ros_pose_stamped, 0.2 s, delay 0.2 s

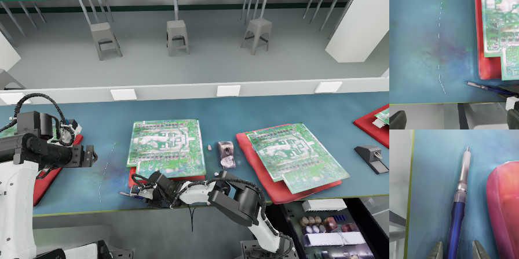R 232 187 18, 15 75 -65, 99 -10 12, 27. L 275 351 297, 45 -1 -89, -2 -100 0, 94. Camera -62 -18 830, 64 -4 -77, -6 -100 0
right_pose: {position: {x: 0.2317, y: 0.1870, z: 0.0184}, orientation: {x: -0.656, y: -0.628, z: -0.346, w: 0.238}}
right_gripper: {position: 0.0272}
left_pose: {position: {x: 0.2755, y: 0.3506, z: 0.2970}, orientation: {x: 0.973, y: -0.009, z: 0.230, w: 0.003}}
left_gripper: {position: 0.0940}

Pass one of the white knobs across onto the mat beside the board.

right_pose: {position: {x: 0.2162, y: 0.1590, z: 0.0677}, orientation: {x: -0.701, y: -0.592, z: -0.321, w: 0.233}}
right_gripper: {position: 0.0413}
left_pose: {position: {x: 0.2754, y: 0.3505, z: 0.2970}, orientation: {x: 0.973, y: -0.010, z: 0.230, w: 0.003}}
